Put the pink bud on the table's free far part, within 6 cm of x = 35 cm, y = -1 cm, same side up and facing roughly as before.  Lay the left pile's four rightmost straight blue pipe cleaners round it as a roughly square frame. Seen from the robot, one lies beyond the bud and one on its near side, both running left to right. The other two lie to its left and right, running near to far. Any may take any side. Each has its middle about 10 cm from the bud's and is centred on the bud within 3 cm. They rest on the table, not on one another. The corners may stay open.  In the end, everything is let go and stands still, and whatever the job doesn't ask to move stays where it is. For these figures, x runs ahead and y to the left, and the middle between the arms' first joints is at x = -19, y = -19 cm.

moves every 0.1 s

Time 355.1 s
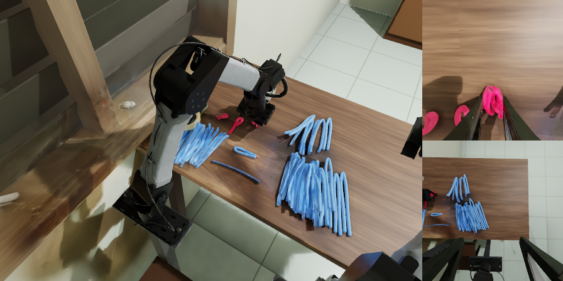C552 R597609323523588541586502449092 L539683411518594529586499449031

L495504498499500501470
L495504498499500501471
L495504498499500501471
L496496497
L497489497
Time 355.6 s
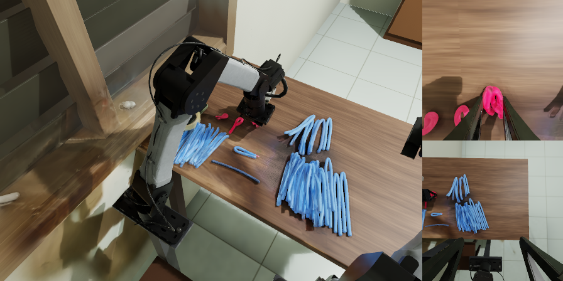C552 R597609323523588541586502449092 L539683411519594529586499449031

L499478503
L503467511
L510464529502500497490
L518461549505500494490
L520467549507501493490
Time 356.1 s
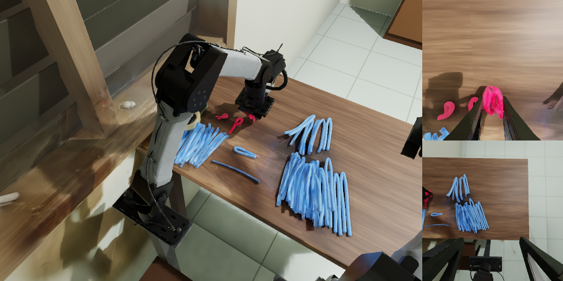C552 R597609323523588541586502449092 L536678415512596524587502450030

L518476547505502494490
L518480547504502494490
L518480547505502493490
L517481547505502493490
L518481545504502494490
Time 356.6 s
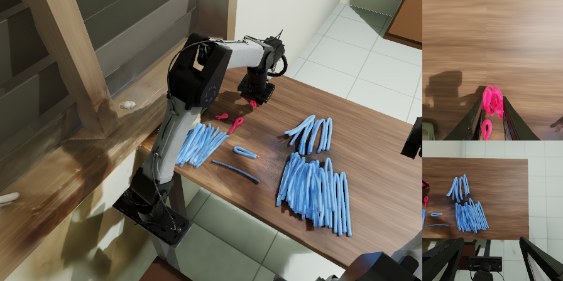C552 R597609323523588541586502449092 L538678429511596524587503450030

L518481537504502493490
L515486533504502493490
L514487530504502493490
L514487526504502493490
L511490519504502493490
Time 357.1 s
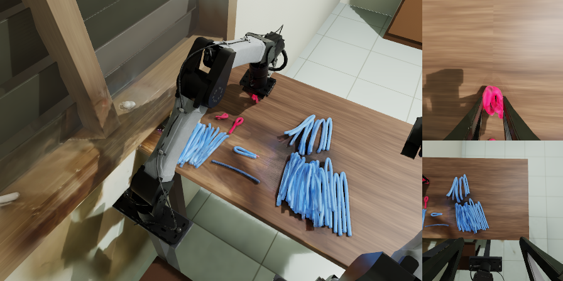C552 R597609323523588541586502449092 L540681437511596524587503450030

L511491514504502493490
L511490514504502493490
L509494511503501494490
L508497510503501494490
L507498509502501495490
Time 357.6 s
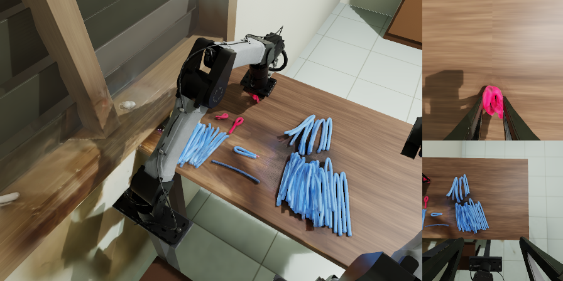C552 R597609323523588541586502449092 L541681438513596526586502449030

L506498508502501495490
L507498509502501495490
L506497508502501495490
L506497508502501495490
L506497507501501496533
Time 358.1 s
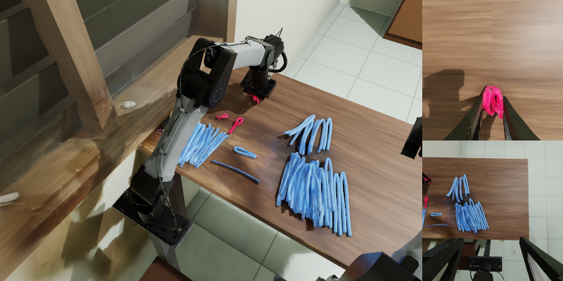C552 R597609323523588541586502449092 L542683439513595527586502450033

L505497506501501496533
L505497506501501496526
L507498504500502496500
L507498503500502496500
L508498503500502496500
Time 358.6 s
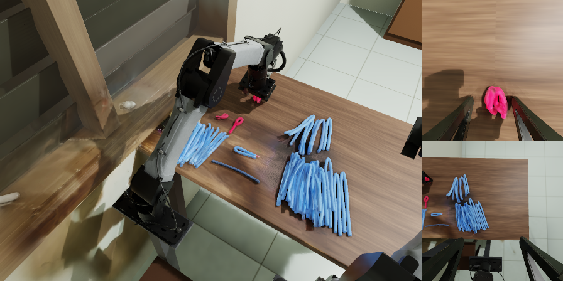C552 R597609323523588541586502449092 L541683440514595527587502450062

L507498503500502496500
L506498503500501497500
L504498503
L503497504
L502497504
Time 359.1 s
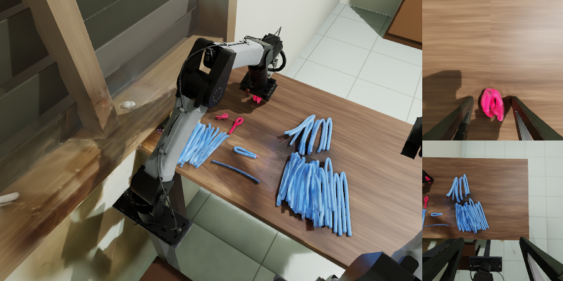C552 R597609323523588541586502449092 L543683440517595526586499449062

L501497503
L500497503
L500497502
L499497502
L499497501
L499497501
L499497501
L499497501
L499497501
L499497501
L500497501
L500497501
L500488501
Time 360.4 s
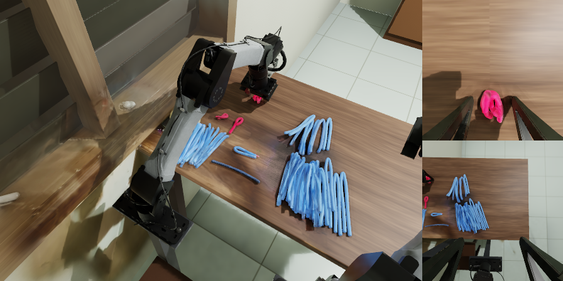C552 R597609323523588541586502449092 L543683440517595526586499449062

L500480501
L501465502
L501454503
L498445497503500497460
L493441490502501496460
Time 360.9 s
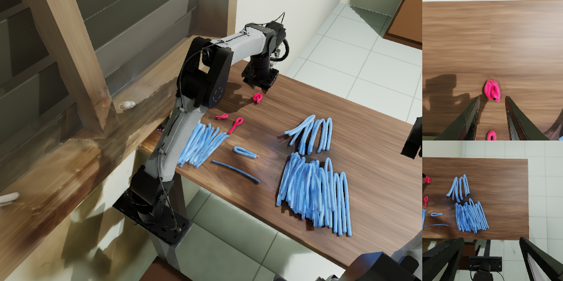C552 R597609323523588541586502449092 L542672438515596523586499449033

L486448478501501494479
L483453474502502491500
L479464466500502491500
L478480461497503492500
L478491459495504492500
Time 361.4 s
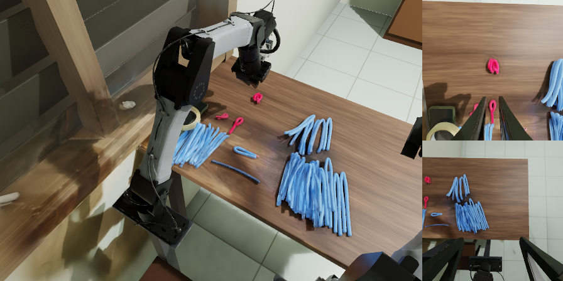C552 R597609323523588541586502449092 L535659429521595524586494449021

L478495458495504492500
L478495457496504491500
L479493457496504491500
L479493457496504491500
L479495457496504491500
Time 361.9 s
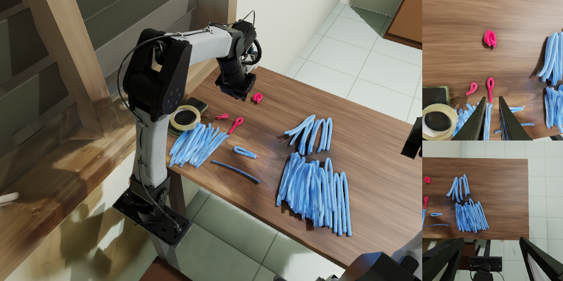C552 R597609323523588541586502449092 L523659412529594517584484448021

L479497457496504491500
L479497457496505491500
L480499457496505490500
L480501457496505490500
L481502457495505490500
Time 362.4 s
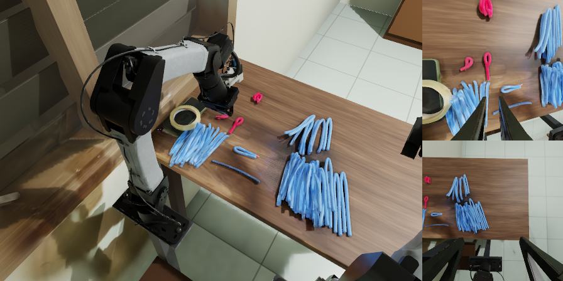C552 R597609323523588541586502449092 L513659397537592511581474447021

L483511460495505491500
L487517464496505491500
L490520469496505492500
L492517474496505493500
L497515481498504494500
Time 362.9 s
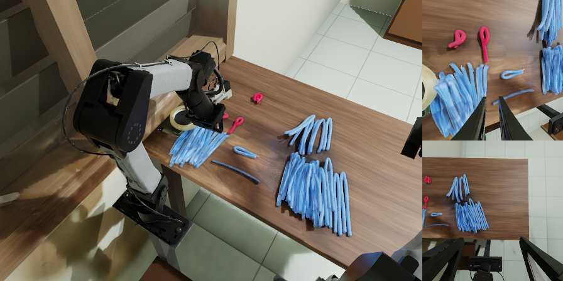C552 R597609323523588541586502449092 L506665387543590506578466447021

L500514487499503494500
L501513489499503495500
L501511489498502496500
L501512489498502497500
L501513490498502497500
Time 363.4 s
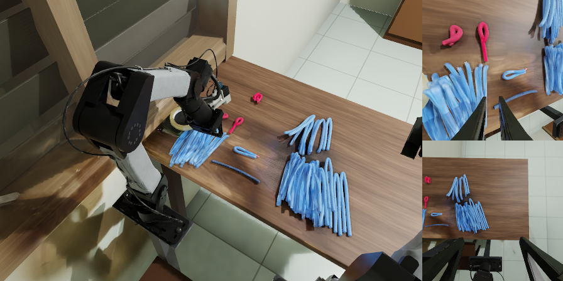C552 R597609323523588541586502449092 L506669386546588507576464446021

L500514489497502498500
L500515489497502498500
L500512489497502498500
L500509489497502498500
L500507490497502498500
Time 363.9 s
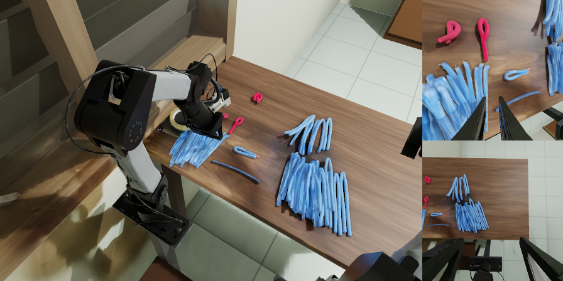C552 R597609323523588541586502449092 L506671386546588506576464446021

L500507490497502498500
L500506490497501498500
L500506490497501498500
L500504493
L501501496
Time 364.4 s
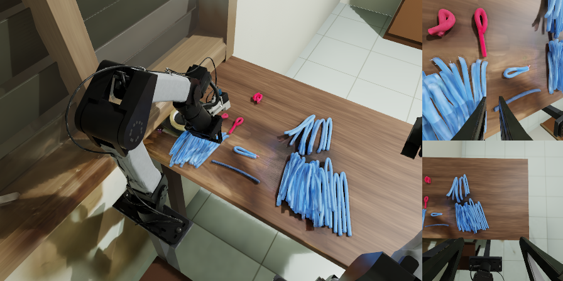C552 R597609323523588541586502449092 L506673384547588503575462446021

hold
hold
hold
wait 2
L504504507
L507508512
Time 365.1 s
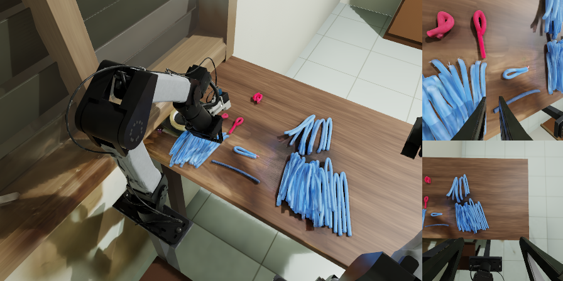C552 R597609323523588541586502449092 L507673385548587504574461446021

L508511513
L509509512
L510504514
L508502513
L508501511
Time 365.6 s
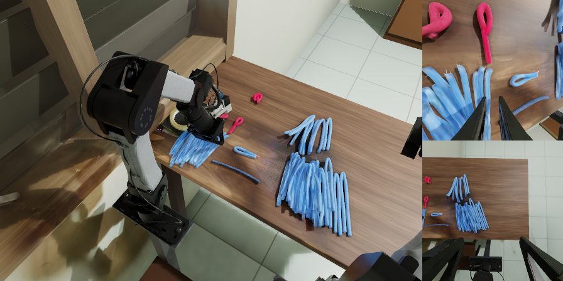C552 R597609323523588541586502449092 L508679387548588502575461446021

L507502509
L506502507
L505504504
L504505503
L503505502
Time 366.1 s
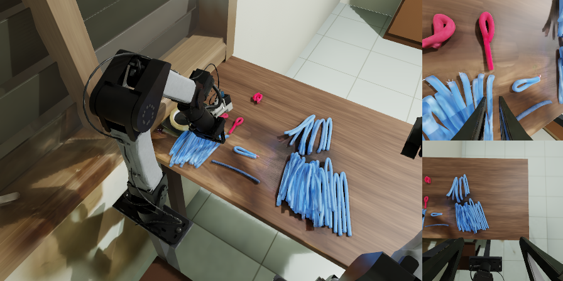C552 R597609323523588541586502449092 L509680389549587504574461445021

L503504500
L502503499
L503502499
L503502499
L502502499
L502502500
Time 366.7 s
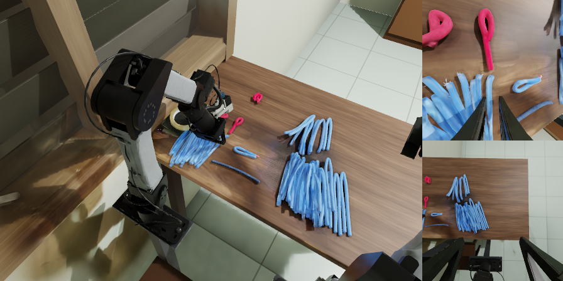C552 R597609323523588541586502449092 L509680389548587504575461446021

hold
hold
hold
hold
hold
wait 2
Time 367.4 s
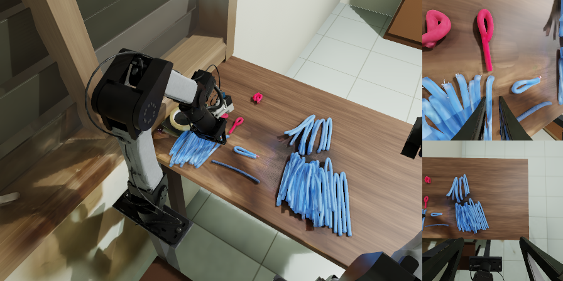C552 R597609323523588541586502449092 L510680389548587503575461446021

hold
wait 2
L499500500504499505500
L500499500507499509500
L500499499511499514500
L498500499514498517500
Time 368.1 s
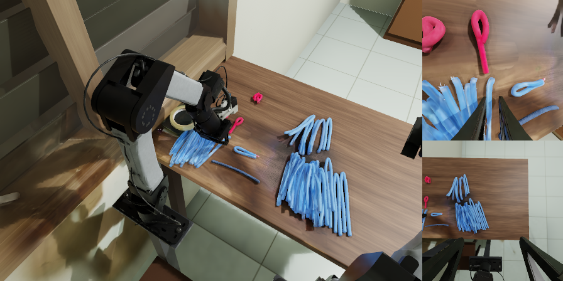C552 R597609323523588541586502449092 L512681388540591508576472442021

L495501500515498517500
L492502501515497517500
L490503501512496515500
L489503501510496512500
L489503501507496507500
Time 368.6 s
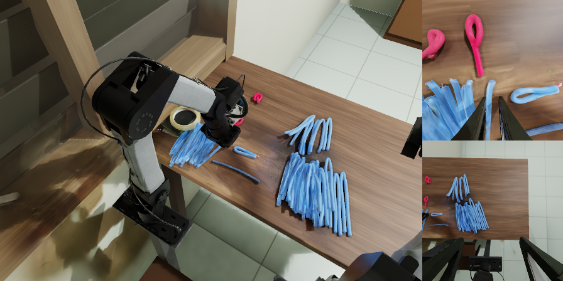C552 R597609323523588541586502449092 L513683388524595522578495438021

L489503500504496504500
L489503499502497503479
L490502498501497503479
L492502496500498502495
L493502495
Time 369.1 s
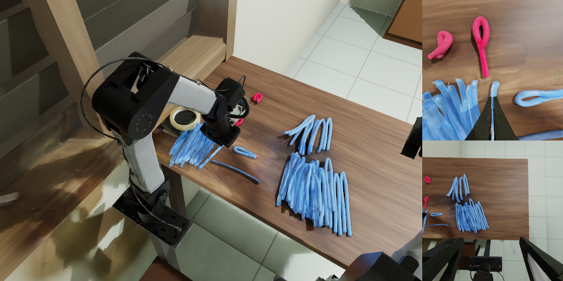C552 R597609323523588541586502449092 L512683389521594525580498440005

L493502495
L494502496
L496495497
L497488498
L500477502501502501497
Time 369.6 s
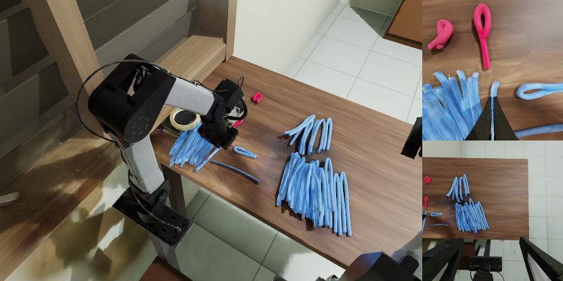C552 R597609323523588541586502449092 L509683387518596523581499441005

L506467509504505500497
L515455519508512499497
L522446527511519499497
L529445535513524500497
L533449541513526501497
